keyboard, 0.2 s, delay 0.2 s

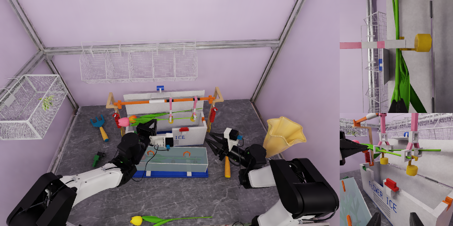R 166 622 415, -81 -9 58, 58 0 81, 35. L -70 569 462, 36 2 93, -2 100 -1, 2. Camera 809, -1 74 67, 100 1 0

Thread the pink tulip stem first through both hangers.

L> d7 x2
